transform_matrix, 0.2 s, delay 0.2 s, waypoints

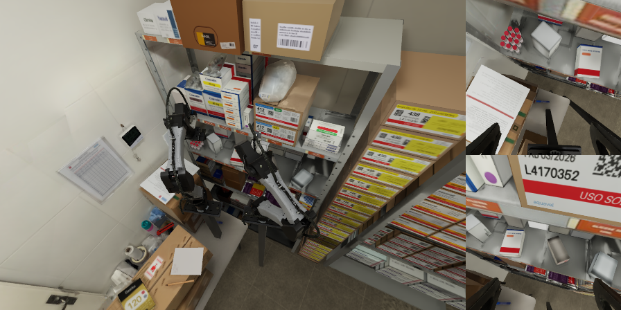R 187 -115 340, 83 -1 -55, -1 -100 0, 93. L 249 217 327, 45 2 -89, 6 -100 0, 93. Camera -394 -204 1078, 58 21 -78, 21 -97 -11
right matrix: 0.553 -0.007 0.833 0.187 -0.004 -1.000 -0.006 -0.115 0.833 0.000 -0.553 0.340; gripper: 0.093
left matrix: 0.890 0.056 0.452 0.249 0.050 -0.998 0.024 0.217 0.452 0.002 -0.892 0.327; gripper: 0.093

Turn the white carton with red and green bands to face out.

left matrix: 0.823 0.153 0.547 0.240 0.117 -0.988 0.100 0.215 0.556 -0.018 -0.831 0.287
